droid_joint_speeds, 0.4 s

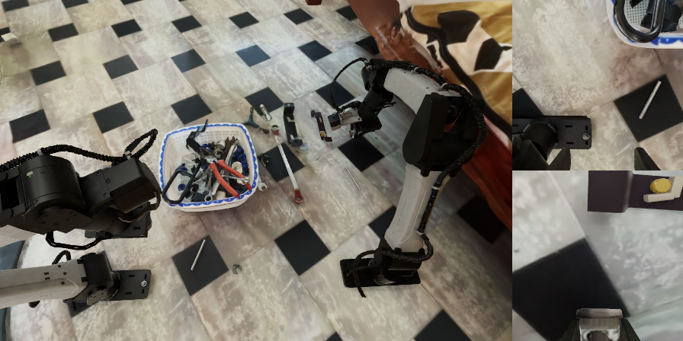R joints -3 125 104 -67 0 -98, 428 -374 68, 3 0 -100, 100 9 3, 27. L joints -61 61 65 -89 -10 -61, 98 231 195, 20 1 -98, 0 -100 -1, 45. Camera -80 1 715, 50 -5 -87, -5 -100 3

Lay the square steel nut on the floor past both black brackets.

[-0.01, 0.06, -0.04, 0.10, 0.00, -0.01, 1.00, 0.00, 0.00, 0.00, 0.00, 0.00, 0.00, 0.51]
